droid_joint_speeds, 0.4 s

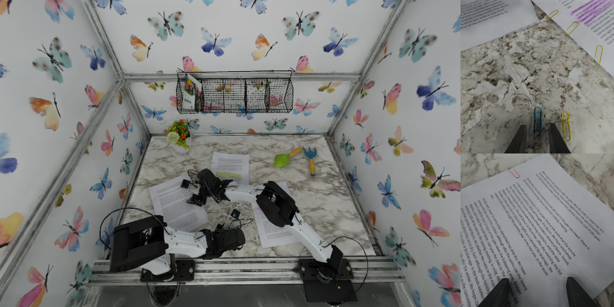R joints 55 148 111 -5 -20 -18, 317 258 15, 12 77 -63, 99 -13 2, 60. L joints -76 84 24 1 -29 -37, 153 54 23, 59 -32 -74, -49 -87 -2, 24. Camera -123 67 890, 63 -1 -78, -1 -100 0

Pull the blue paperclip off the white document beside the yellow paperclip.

[0.00, 0.00, 0.00, 0.00, 0.00, 0.00, 0.37, 0.00, 0.00, 0.00, 0.00, 0.00, 0.00, 0.74]
